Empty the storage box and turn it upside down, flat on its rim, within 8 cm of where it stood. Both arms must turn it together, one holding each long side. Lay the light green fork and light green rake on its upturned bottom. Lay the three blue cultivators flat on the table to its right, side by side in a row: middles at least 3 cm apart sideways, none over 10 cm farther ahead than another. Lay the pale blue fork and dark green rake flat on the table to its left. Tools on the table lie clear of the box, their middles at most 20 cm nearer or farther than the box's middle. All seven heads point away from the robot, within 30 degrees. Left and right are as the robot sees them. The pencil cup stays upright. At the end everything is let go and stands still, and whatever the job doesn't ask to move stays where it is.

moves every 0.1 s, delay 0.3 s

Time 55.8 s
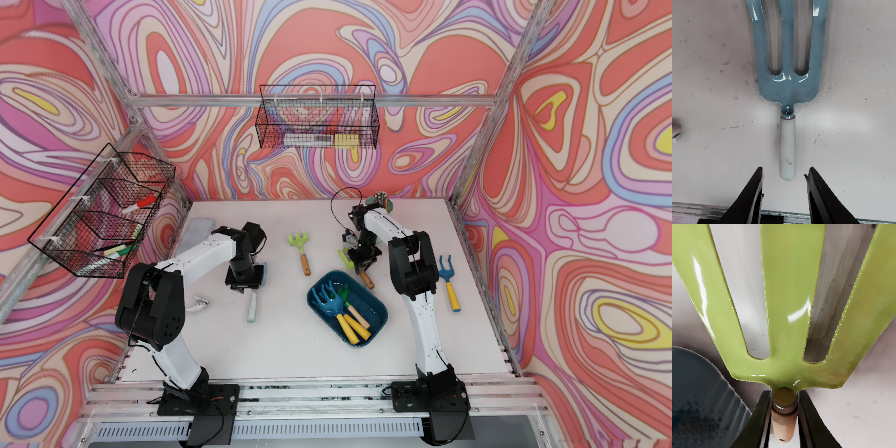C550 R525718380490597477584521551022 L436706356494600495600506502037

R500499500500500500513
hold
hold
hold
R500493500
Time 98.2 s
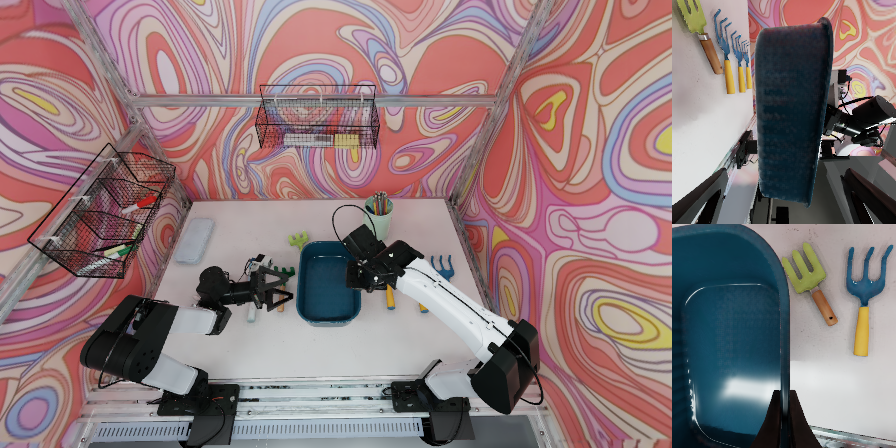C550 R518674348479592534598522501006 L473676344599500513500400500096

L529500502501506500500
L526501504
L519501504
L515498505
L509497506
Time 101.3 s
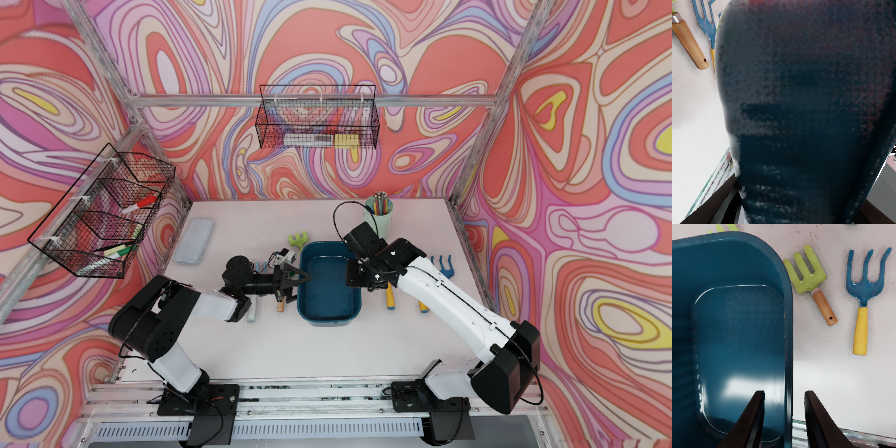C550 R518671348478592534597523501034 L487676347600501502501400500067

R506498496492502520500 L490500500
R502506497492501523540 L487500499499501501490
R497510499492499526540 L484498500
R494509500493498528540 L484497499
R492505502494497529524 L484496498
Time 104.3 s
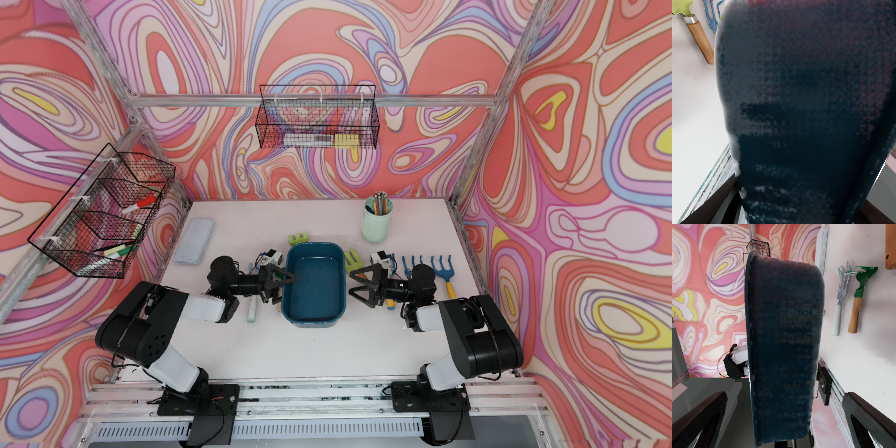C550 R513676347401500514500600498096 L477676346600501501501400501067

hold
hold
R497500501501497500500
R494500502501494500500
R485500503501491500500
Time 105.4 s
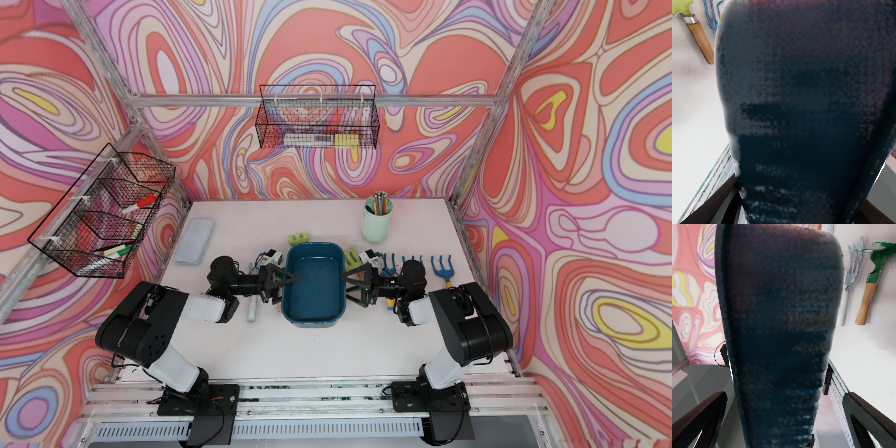C550 R506676346400499501499600500096 L477676346600501501501400501067

R496502511499504499500
R497502511499503499500
R498502510499503499500
R498501509
R498500509
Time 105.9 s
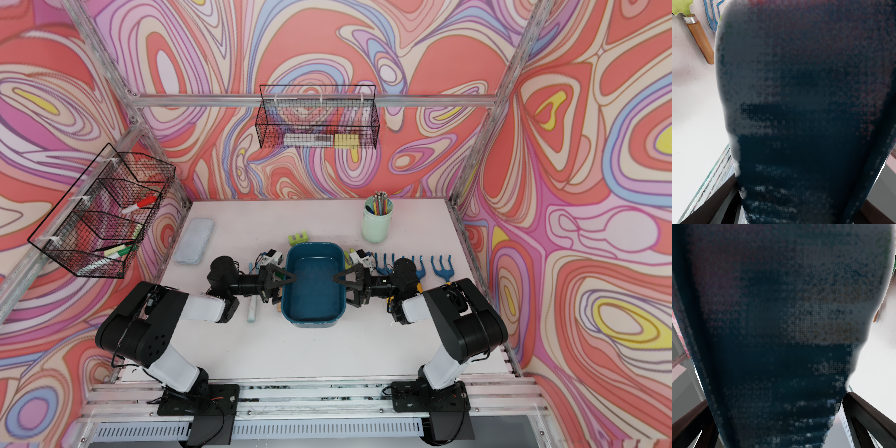C550 R502676344400499497499600500096 L477676346600501501501400501067

R498500508501502500460
R499501505500501500460
R499503502500501500477
R500501501500500500489
R500501501500500500489
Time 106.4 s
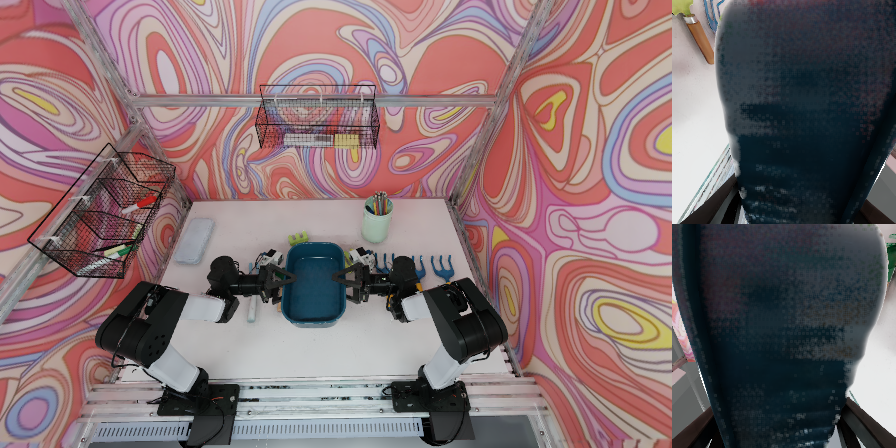C550 R502675347400500499500600500073 L477676346600501501501400501067

R500501501500500500489
hold
hold
R500501500510501500490 L501500500508501500490
R500500500519501500490 L501500500518501500490
R500500500535501500490 L501500500534500500490
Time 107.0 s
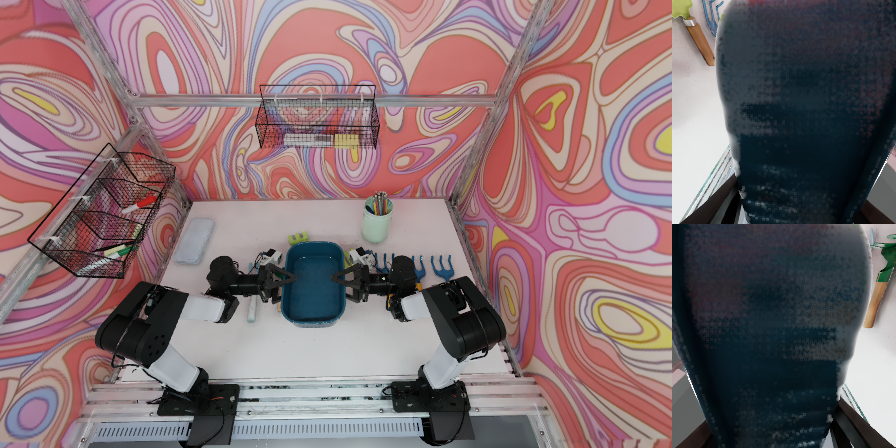C550 R501676347400500498500600500067 L477676346600501501500400500067

R500500500548501500490 L501500500547500501490
R500500500561501500490 L501500501560500501490
R500501500569501500490 L500500501567500501490
R500500500573501500490 L500500500572500501490
R500500500575501500490 L500500500574500501490
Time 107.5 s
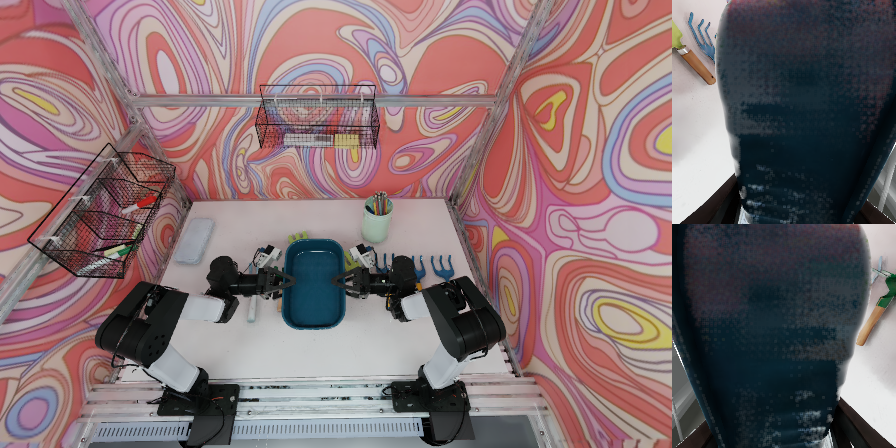C550 R501676347400500499499597523067 L477676346600501501501403476067

R500500500576501500490 L500500500575500501490
R500500500577500500490 L500500500576500501490
R500500500577500500490 L500500499576500501490
R500500500577500500490 L501500499576500501490
R500500500577500500490 L500500499576500501490
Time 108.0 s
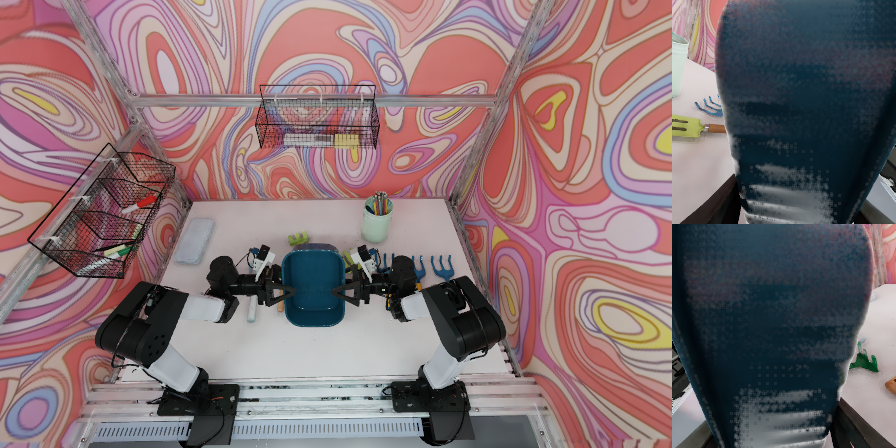C550 R501676347400500499499539592067 L477676347600501502502461408067

R500500500577500500490 L500501499576500501490
R501500500577500500490 L500501499576501501490
R501501499576500500490 L500501498576501501490
R501501499573500500490 L501502498572501501490
R501502499569500500490 L501503498568501501490
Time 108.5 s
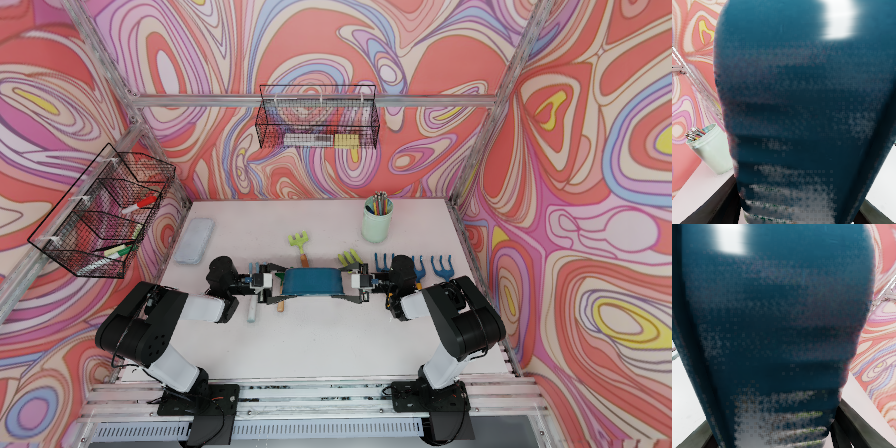C550 R501676347400500499499459591067 L477676347600500502502542409067

R501502499558500500490 L500504498557501501490
R501503499548500499490 L501504498547501501490
R501503499531500499490 L501504498530501501490
R501503499517499499490 L501505498516501501490
R501503498507499499490 L501505498506501501490
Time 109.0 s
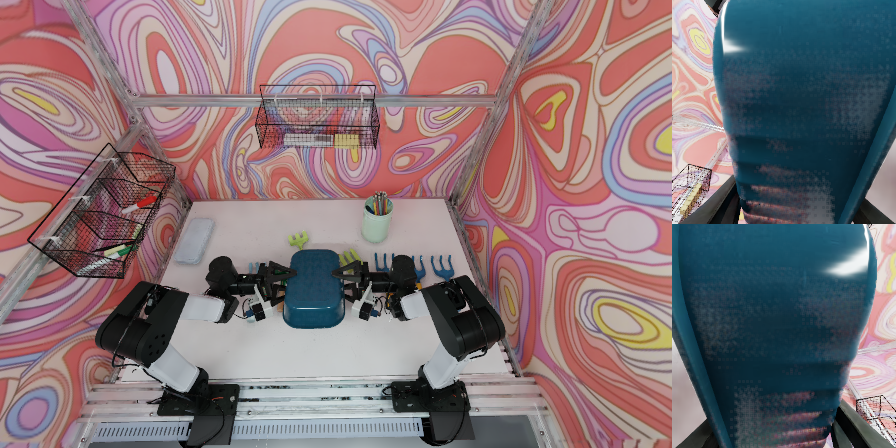C550 R501675347400499499501404526067 L477675347600500502501597474067

R501503499 L501505498
R501503499 L501505498
R501503498 L501505498497501501490
R501503498497499499530 L501505498496501501490
R501503498497500499530 L501505498496501501490
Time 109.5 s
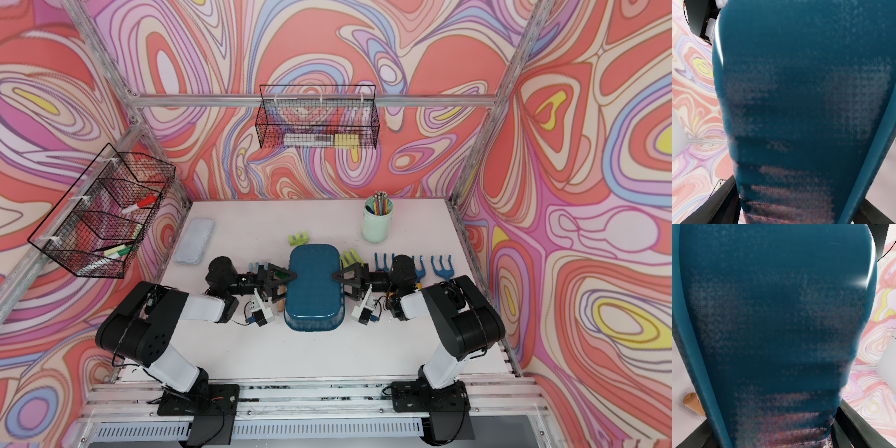C550 R501675347400499499501400498067 L477675347600499502501600502067

R501502498497500499521 L501504498497501501490
L500502499
R501498498
R501497498
R500496499
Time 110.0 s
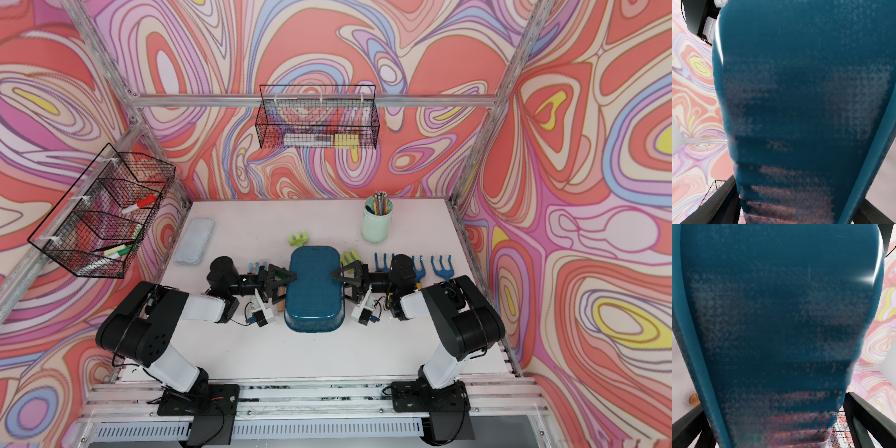C550 R501676347400500499500400499096 L477676347600500502500600500067

R505498499
R510499498
R519500497500502500500
R524500495500503500500
R519500494
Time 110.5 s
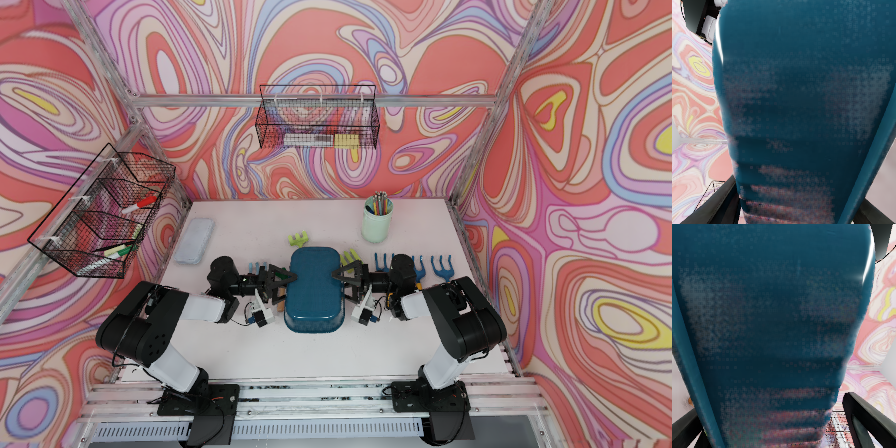C550 R501676347400500499500400499096 L477676346600501501499600499067

R515500493499502500500
R513501494499502500500
R513501494499503500500
R512501496499503500500
R509502496499503500500
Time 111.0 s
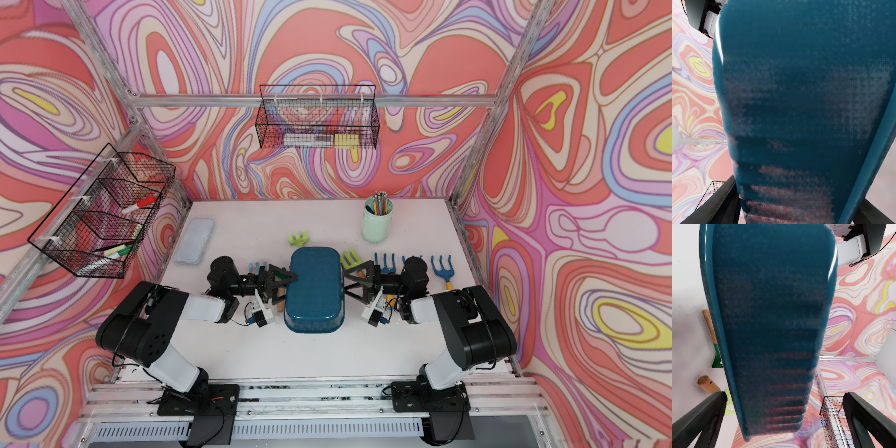C550 R509675347400500505500400499096 L477676346600501501499600499067

R508502495498503500500
R508501495498504500500
R509501496498505500500
R507501498498504500500
R504503500497503500500
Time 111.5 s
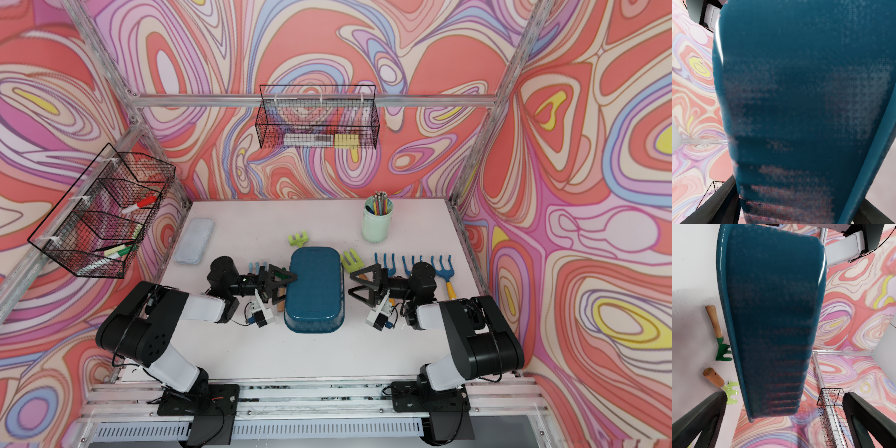C550 R513675346401500510500400498096 L477676346600501501499600499067

R502504501497502500500
R501504501497501500500
R501504501497501500500
R501503502497501500500
R501503502
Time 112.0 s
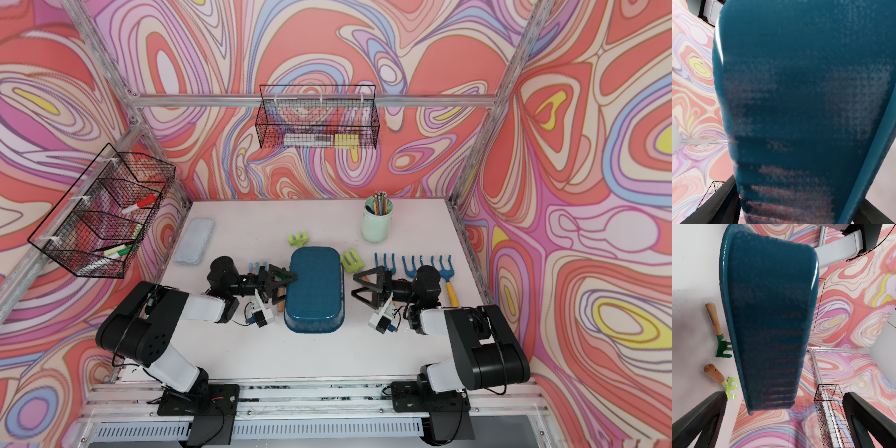C550 R515674344401500513500400497096 L477676346600501501499600499067

R501503501
R500503501
R500503501
R500502501
hold
hold
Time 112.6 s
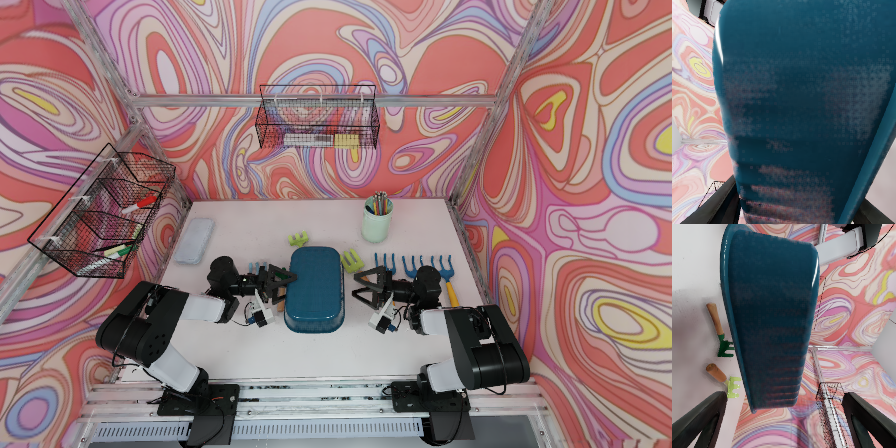C550 R516674345401500513500400499096 L477676346600501501499600500067

hold
R501499501497501500500
R502498502494502500500
R504495505488505500500
R505491507484506500500
R507489509479508500460 L504503499498497501490
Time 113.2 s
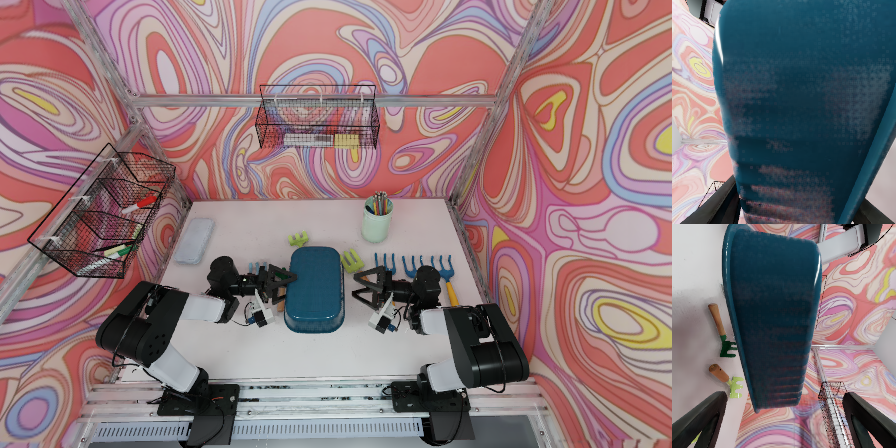C550 R516675345401500514500400502096 L477676346600501501499600500067

R507489512476508500460 L509506498497494502490
R508491513473509500466 L517514495495488505490
R507493512472509500486 L522520493493484508490
R506497511471509499493 L525527495494480513490
R505498511471509499500 L525532500494476516490
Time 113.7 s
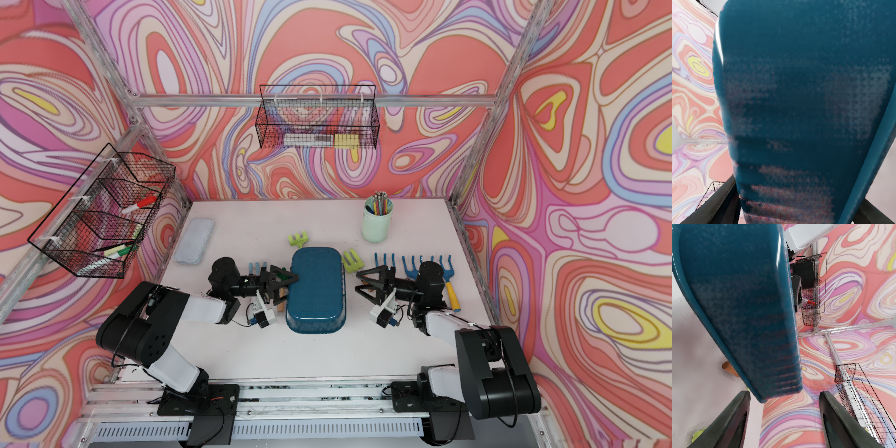C550 R518673347402504521500402520058 L478677346600501502499600499067

R504501511472510498500 L521538504496475519490
R504503510472511498500 L517543505497476520490
R503504509473511498500 L509545508499479518490
R502503510474511498500 L504544509501482515490
R502502510475511498500 L499542510501487510490
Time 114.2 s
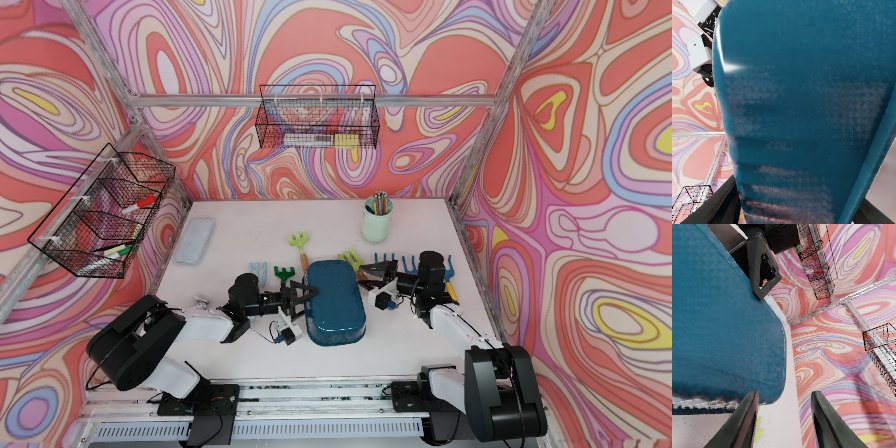C550 R520672352406514530503414551044 L490684340598515517487599492067

R500502510475510497500 L497534509502491505490
R500503509475511497500 L498516508504495500490
R500505509475511496500 L499506506504496498490
R500506508475511496500 L498504502502498499490
R500506509475512495500 L498503501
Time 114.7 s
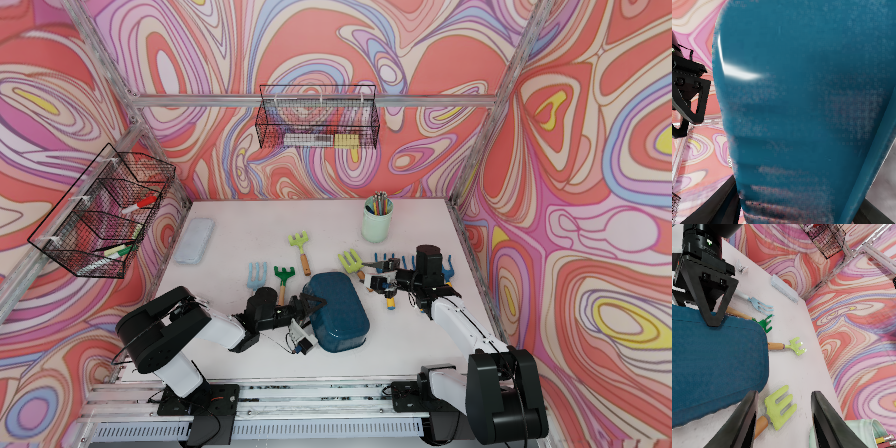C550 R522676356413531538511438578044 L494702340589534532469594486067

R500505509475512495500 L498502500
R500505509476512495500 L498502500
R500505509476513494500 L498502499
R500506508477513493500 L498502499
R500506508478513493500 L498504499500499501531
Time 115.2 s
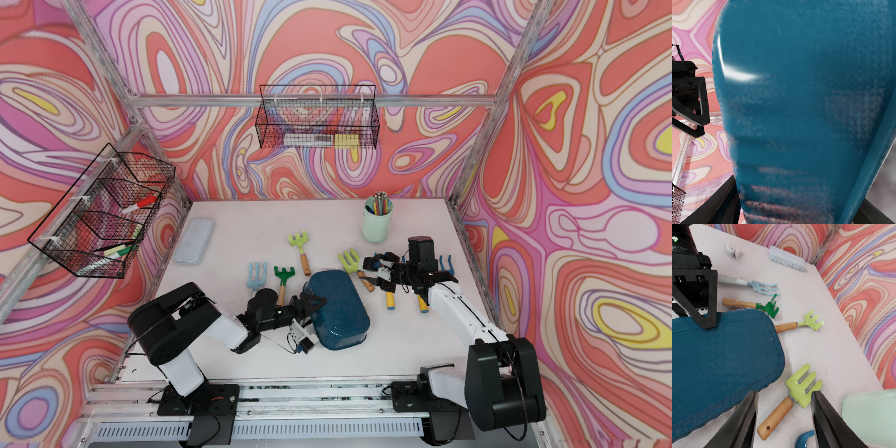C550 R523679360421549538521464591044 L494703341588532534470595488067

R501505508478513492500 L498506500499499503531
R501506509478514491500 L497510499497499506520
R501505509479514491500 L495514498496500508500
R501506508479514490500 L493516496495500510500
R501507507479514490500 L492513496496500510500
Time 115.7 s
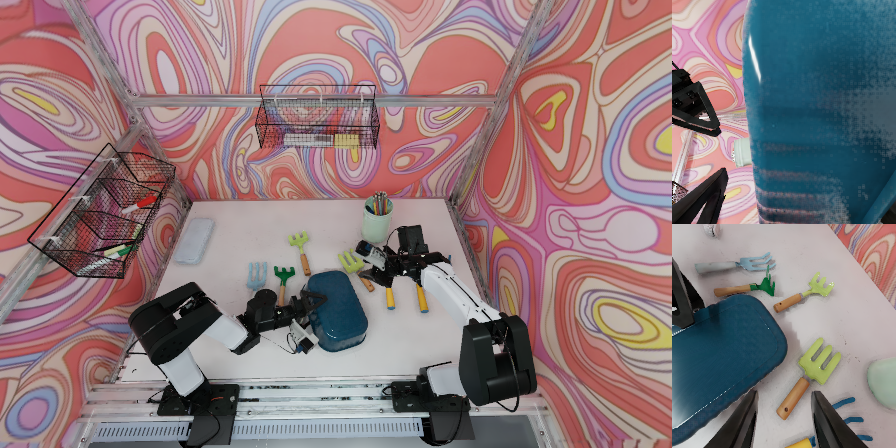C550 R523683364432566533534487593044 L493703342588531535471595489096

R501506507480514489500 L488509495497500508500
R501506506481514488500 L484507494497500507500
R502507506481514487500 L479507490497500506500
R502507506481514486500 L474506488497500505500
R502508506482514485500 L474498487497501503500
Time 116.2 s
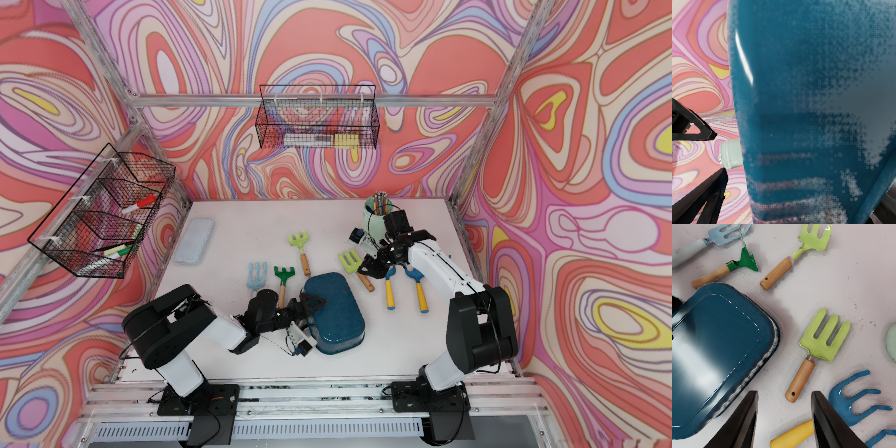C550 R524688369450583523551508585044 L491707340585540534463592485096

R503508505482514484500 L476490487498502502500
R503508503484513483500 L480481487498503501500
R503507502485512484500 L484480486497503502500
R503505500488510487500 L486490485494503504500
R503506500488509486500 L487499485491503506500
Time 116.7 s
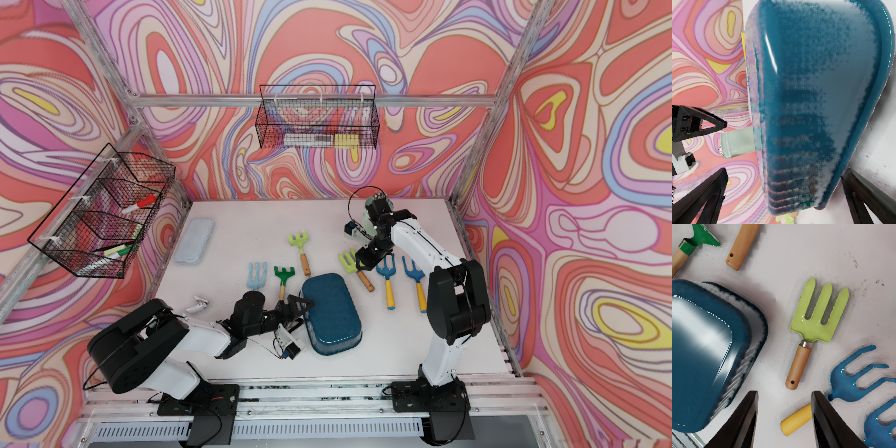C550 R525692374470595510568514572044 L482704338584541537462591486096

R503506500489509486500 L489503488491503507500
R501505501490507487500 L492501491492503506500
R501505499491506488500 L495501493494502504500
R502504498491506488500 L497504494495502503500
R502503499492505488500 L497505494495502503500
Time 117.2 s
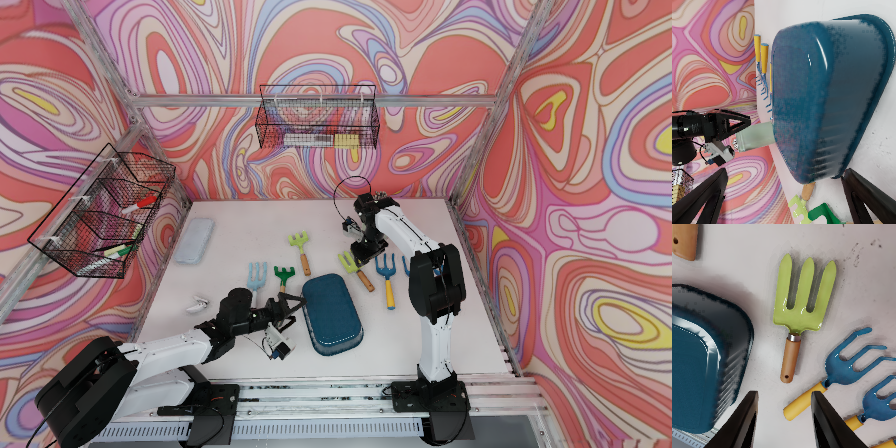C550 R526696378488599499579510560044 L478695336584540536462592487096

R501503498493504490500 L498503495496502502500
R501503496493503491500 L498502496497502502500
R501502496493503491500 L499500497497502501500
R500500496495502493500 L500499498
R499499495496501495500
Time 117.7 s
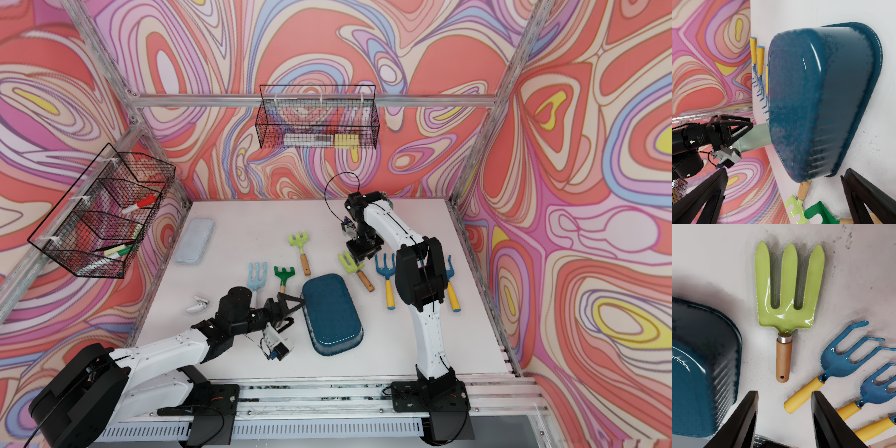C550 R526699380501600491585504553044 L477696335583543535460590485096

R499498493496500497500
R498497495497499499500
R498498496
R498499495
R497499496
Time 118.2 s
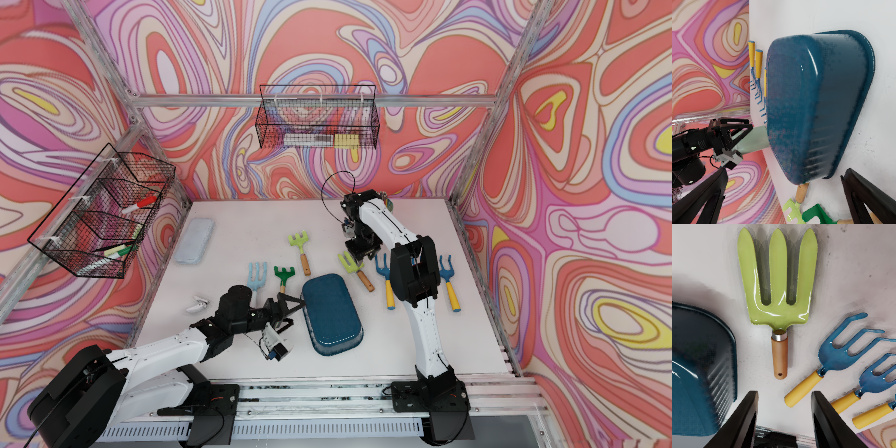C550 R527700380507599487587500549044 L477696334584545532459589483096

R497499498
R498500499
hold
hold
hold
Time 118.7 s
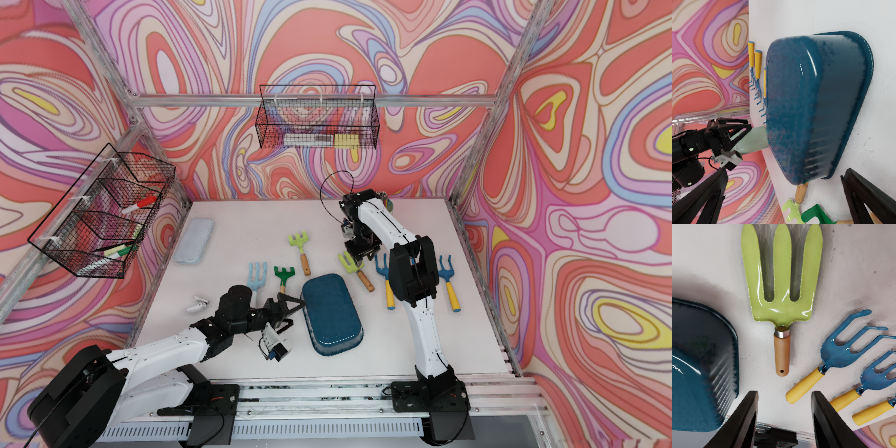C550 R527700379508599486587500550044 L477696334584545532458589483096

R501507499500500500492
R502514497500500500492
R503526495
R503533495
R502534499503500501500
R500532503506500502500
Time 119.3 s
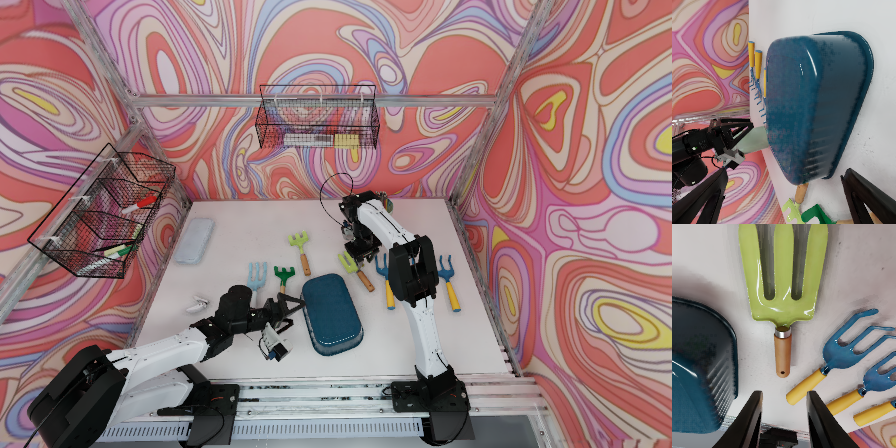C550 R527703377509598483587500550037 L477696334584545532458589483096

R499526507507500503500
R499522507507500503500
R498513508507500503500
R498509507506500503500
R499503507505500502500
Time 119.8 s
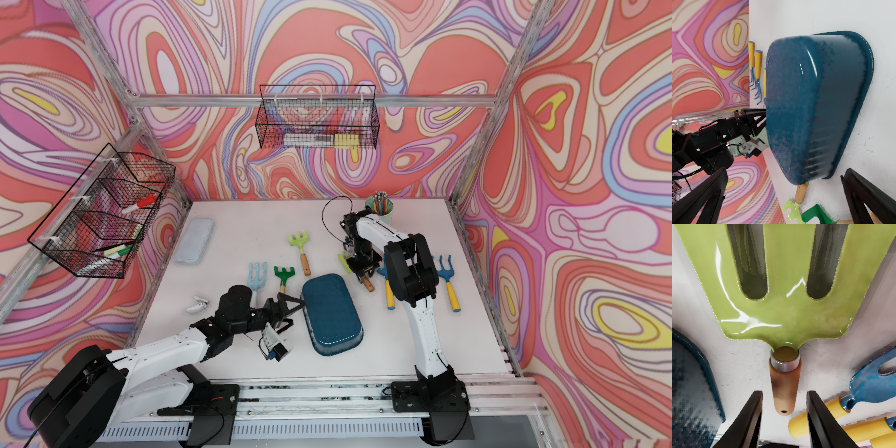C550 R529718373511597480587501550037 L477696334584545532459589483096

R499500506504500502500
R499499505504500502500
R499499505504500502500
R500499505504500501500
R500499505504500501500
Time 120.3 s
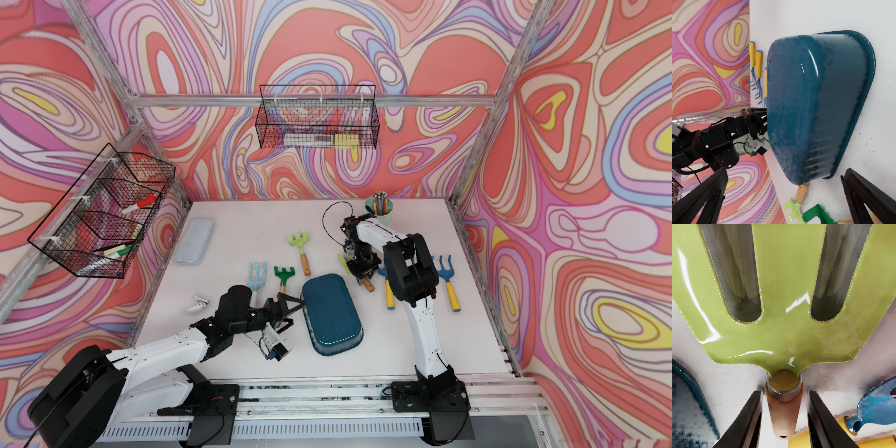C550 R529721373510598482587501550037 L477696334584544532459590483096

R499499505504500501500
R499499505503500501500
R499499505502500501473
R499499504502500501473
R500499503502500500486
R500499502501500500487
R501499502501500500487
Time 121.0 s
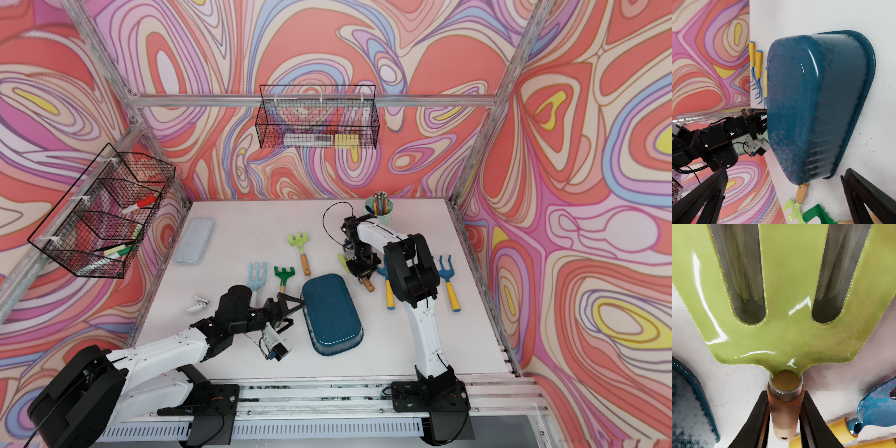C550 R528721374508598484587501550024 L477696334584544532459590483096

R501499502501501500487
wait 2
R500493501
R500487501
R500474500
R500462498
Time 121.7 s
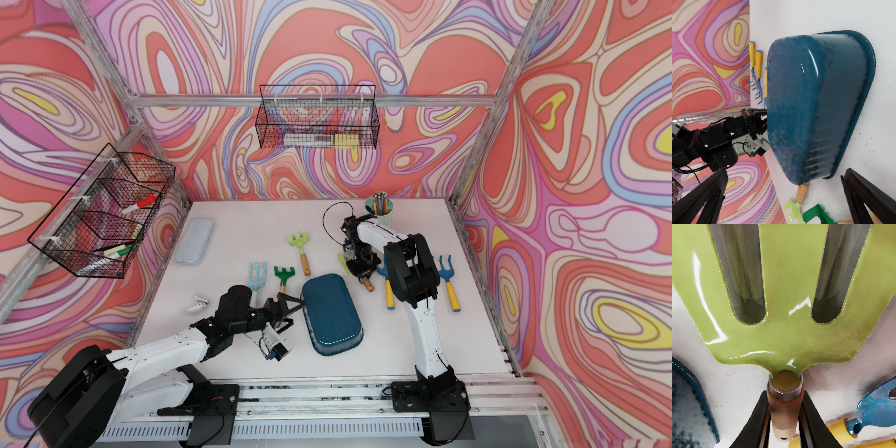C550 R528721374508598484586501550023 L477696334584544532459590483096

R497451490
R495444481498503500490
R491448464496506499490
R485454452495508499490
R482464445494509499490
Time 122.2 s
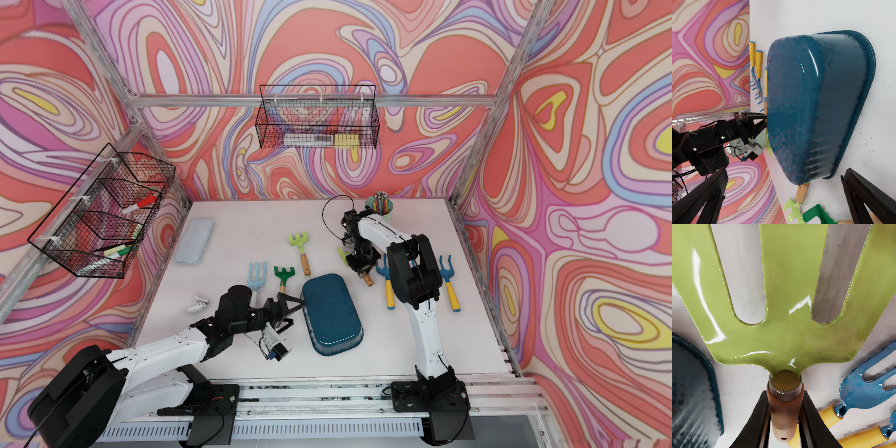C550 R527714377507599489587500550023 L477696334584544532459590483096

R484473442493510499490
R488481448492510499490
R488484450492511499490
R486485450493512499490
R486485452493511499490
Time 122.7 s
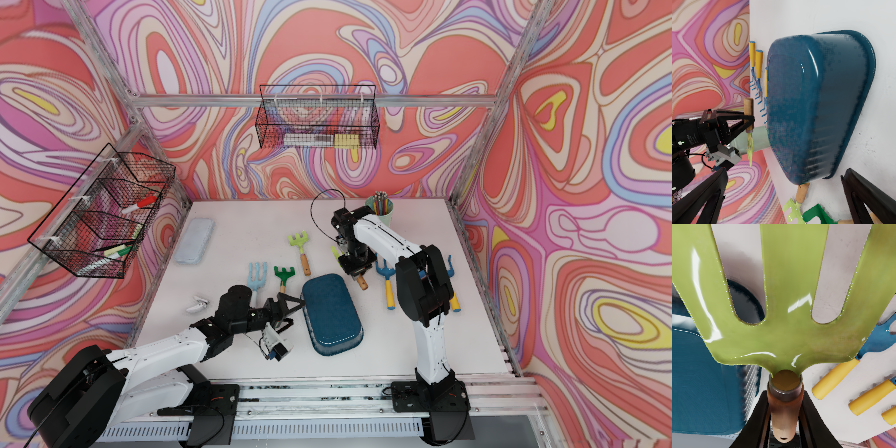C550 R521699364506599492589499546023 L477696334584544532459590483096

R488486454494511499490
R491488460494510499490
R495491465493509499490
R496492470494508499490
R498493473494507499490
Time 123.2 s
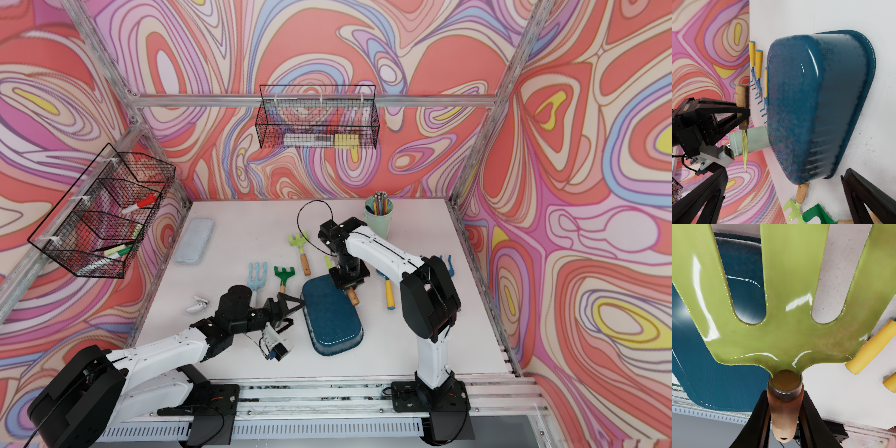C550 R514695351504599490593500538023 L477696334584544532459590483096

R500494477494506498490
R500494479494505499490
R500495480494504498490
R500495478494504498490
R500494478495503498490
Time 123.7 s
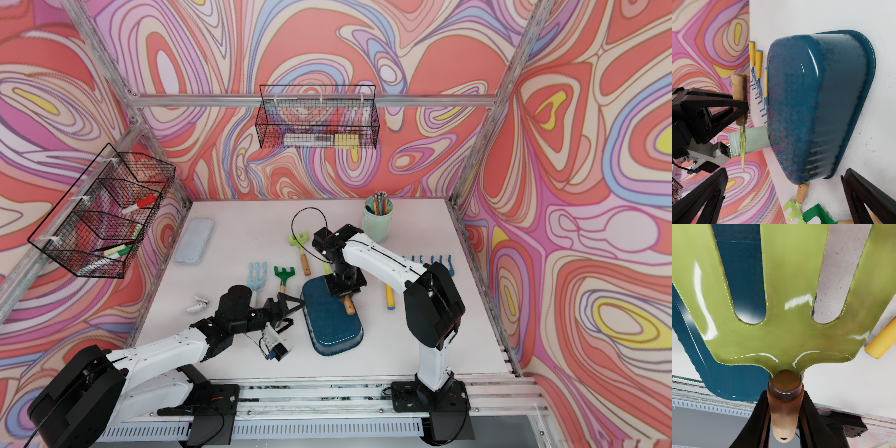C550 R511694344503599489595500532023 L477696334584544532459590483096

R500494477495503499490
R501494481495503499490
R502494484495503499490
R503495487495503499490
R503495488495502499490
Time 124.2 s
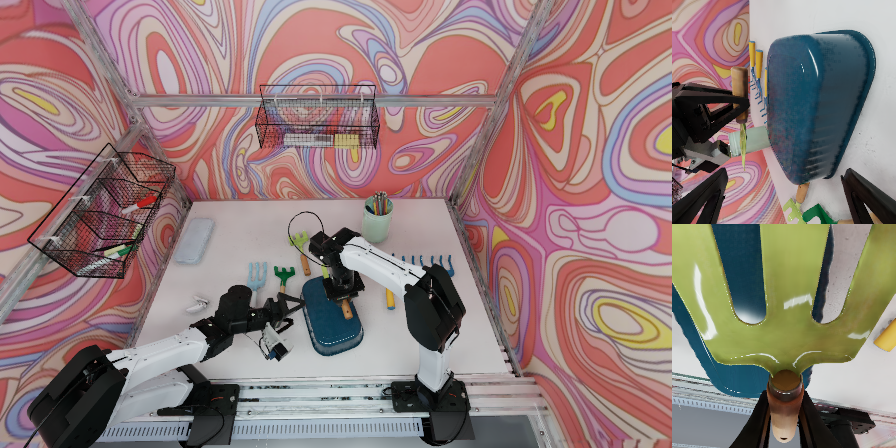C550 R510694341503599488595500530023 L477696334584544532459590483096

R503495488495502499490
R504495488495501498490
R504495489496501498490
R503496491497500498490
R502496495
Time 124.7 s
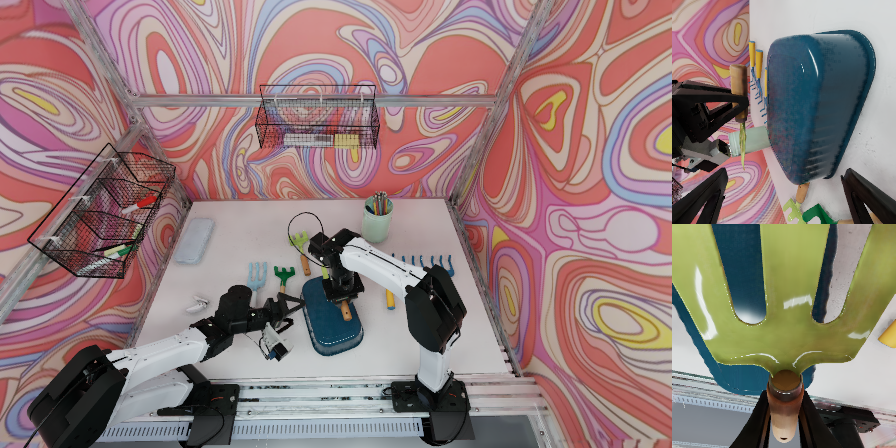C550 R509694340503599487596501528023 L477696334584544532459590483096

R501498498
hold
R499499502
R499499502
R499499502
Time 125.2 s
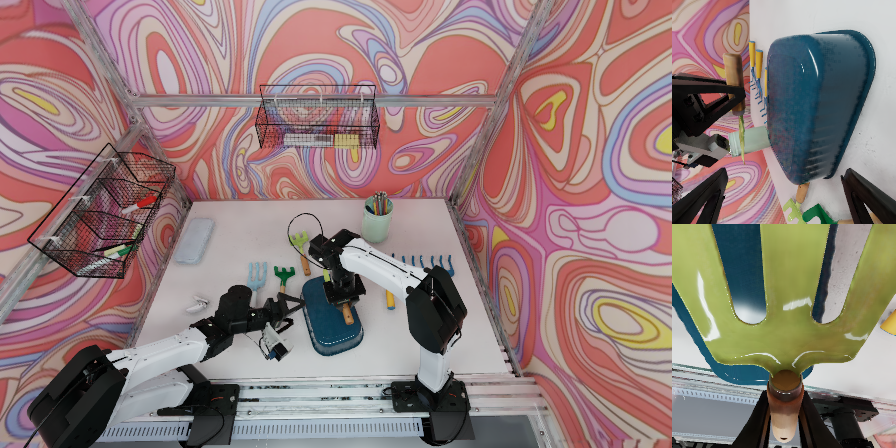C550 R510693337505599484596500528023 L477696334584544532459590483096

R499499502
R499499502
R499499502
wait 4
L500500502497498500500
L500500503495496500500
L500499507489492500500
L499501509483489500500
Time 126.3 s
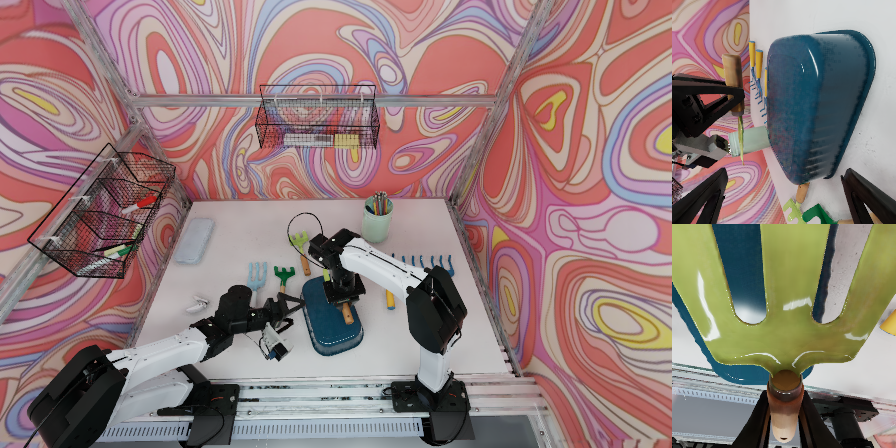C550 R510693337505599484596500528023 L477696334584544532459590483096

L499502510479487501460
L498505510475485501460
L497508509474484501467
L496510509473483501487
L496511508473482502493
